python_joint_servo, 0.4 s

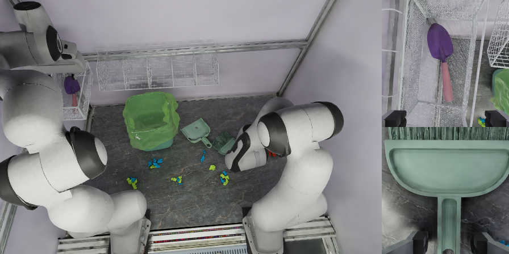R joints 14 17 -1 -165 0 182 15, 319 -235 16, 0 -1 -100, 67 -74 0, 42. L joints 16 -5 5 -107 9 100 55, 486 515 462, -7 13 -99, 15 -98 -14, 75. Camera -122 32 1146, 48 -1 -88, -3 -100 0
right.servo_j([0.244, 0.291, -0.024, -2.883, -0.004, 3.172, 0.266])
right.gripper.move(0.042)
left.servo_j([0.271, -0.090, 0.088, -1.859, 0.155, 1.742, 0.954])
left.gripper.move(0.075)

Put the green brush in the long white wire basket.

right.servo_j([0.217, 0.315, 0.001, -2.874, 0.001, 3.188, 0.272])
right.gripper.move(0.044)
left.gripper.move(0.078)
